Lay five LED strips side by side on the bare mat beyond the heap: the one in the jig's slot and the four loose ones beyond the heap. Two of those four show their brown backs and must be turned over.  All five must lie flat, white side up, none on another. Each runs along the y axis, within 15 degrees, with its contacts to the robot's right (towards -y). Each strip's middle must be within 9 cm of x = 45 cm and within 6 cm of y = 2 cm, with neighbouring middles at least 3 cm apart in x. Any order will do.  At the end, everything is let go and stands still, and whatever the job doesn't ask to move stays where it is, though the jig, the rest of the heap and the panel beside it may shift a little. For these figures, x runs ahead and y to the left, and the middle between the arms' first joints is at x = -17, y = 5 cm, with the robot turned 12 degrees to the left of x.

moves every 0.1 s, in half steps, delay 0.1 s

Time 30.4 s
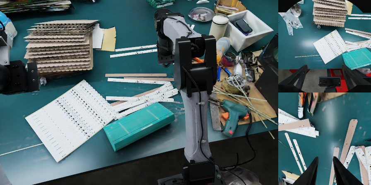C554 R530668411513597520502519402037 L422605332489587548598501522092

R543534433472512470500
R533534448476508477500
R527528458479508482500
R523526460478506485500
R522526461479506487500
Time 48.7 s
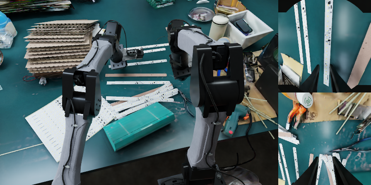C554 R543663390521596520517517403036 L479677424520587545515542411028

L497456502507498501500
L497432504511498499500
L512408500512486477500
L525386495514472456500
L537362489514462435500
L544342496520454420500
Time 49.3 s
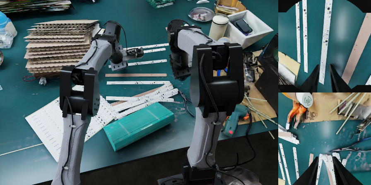C554 R543663390521596520517517403036 L481675420525587543526537411028

L544342496518452412500
L538350490514454405500
L529360482507456405500
L523366471503460402500
L517366461498464402500
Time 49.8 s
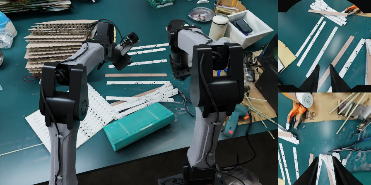C554 R543663390521596520517517403036 L487661411549571551564510424028

L515366453496470402500
R490502503 L509368442491476402500
R482502508499502503500 L503372435489480401500
R453504519497506506500 L496380422483486404500
R425504530496508509500 L491384414480490406500
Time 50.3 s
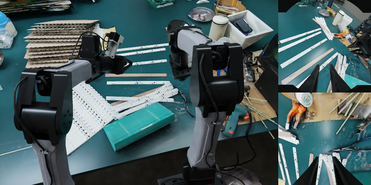C554 R542664390520596520516517403036 L487652397570548553571457445028

R387506535493514513500 L487388402475498409500
R364508527490518515500 L481394392472502413500
R366518510484522513500 L478402382469508419500
R378526495481524511500 L473410373465514425500
R418534477478522505500 L473416369466518434500
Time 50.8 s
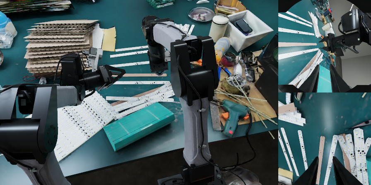C554 R518667400513597518510517402036 L483646377585522548538412473028

R451540470475520500500 L472422362465522442500
R483538469477514497500 L477432373471522456500
R497534474479510496500 L482440384477522467500
R501518477485506497500 L490446412488520479500
R499506482489502497500 L493456430498514488500
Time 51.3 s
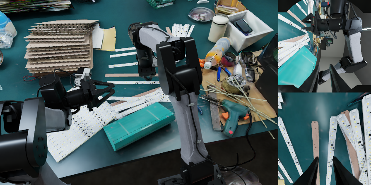C554 R510675398513599508501508400036 L477640356593505537504400503028

R498498485492502498500 L499464453507510496500
R499496487492502498500 L499470466512504500500
R499496487492500498500 L501472477514502501500
R499496487492500498500 L499476482515498503500
R499500487492500498500 L499480482515498503500
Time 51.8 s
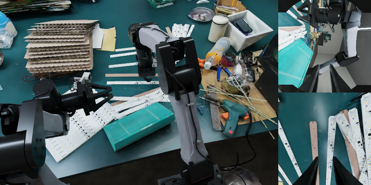C554 R510675398513599506500506400036 L476638351595502531499400509028

R499502487495500498500 L498482485515496503500
R499504489 L499484489514496504500
R499502494 L499488494511498503500
L499494498505498502500
L498504501
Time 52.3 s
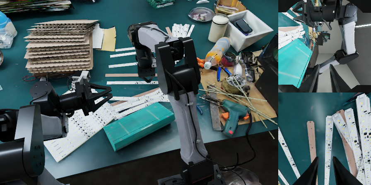C554 R510675397514599504500504400036 L476635348595501532500400503028

L499506503
L499504503
L499504503
L499504503
L501504502
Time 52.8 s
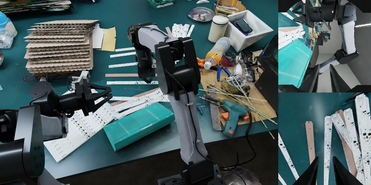C554 R510675396514599503500503400036 L476635348595501532500400502028

R499496503
R497494504
R498494505
R498494505
R499504503500500500500
R499516503497502499500
R501524502496502497500
R502530499494502497500
R501538497492500498500
R503542496491500496500
R503540496491500496500
